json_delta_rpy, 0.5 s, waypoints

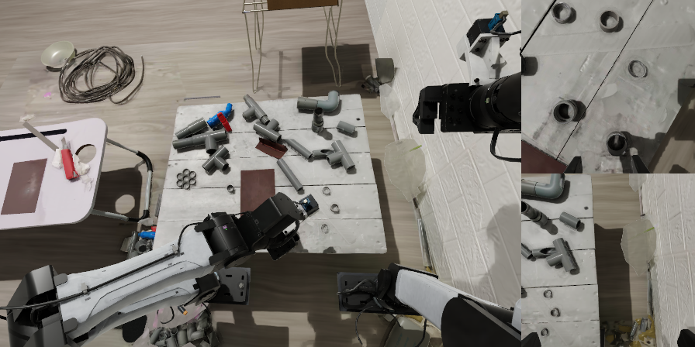R 273 -254 306, 45 1 -89, 0 -100 -1, 95. L 131 6 64, 27 -43 -86, -84 -54 0, 35. Camera 0 0 700, 39 12 -91, 5 -99 -11

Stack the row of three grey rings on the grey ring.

{"right": {"position": {"x": 0.0, "y": 0.2, "z": 0.0}}, "left": {"position": {"x": -17.3, "y": 10.7, "z": -18.3}, "rotation": {"roll": 1.3, "pitch": 0.9, "yaw": -2.4}, "grip": 0.38}}
